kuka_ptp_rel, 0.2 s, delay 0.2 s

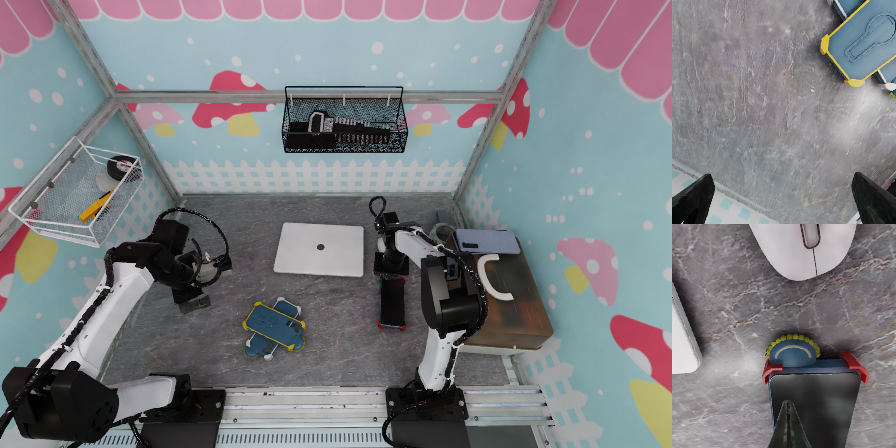R joints 10 108 75 -53 0 18, 347 -243 52, 4 1 -100, -14 -99 -1, 0. L joints -4 72 66 -69 4 62, 249 276 177, 23 -9 -97, -89 -41 -17, 100. Camera -115 -71 896, 63 -1 -78, -1 -100 1

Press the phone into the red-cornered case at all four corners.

R: PTP_REL {A1 -0.03, A2 0.15, A3 0.04, A4 0.00, A5 0.01, A6 -0.05}
L: GRIP(99.8)
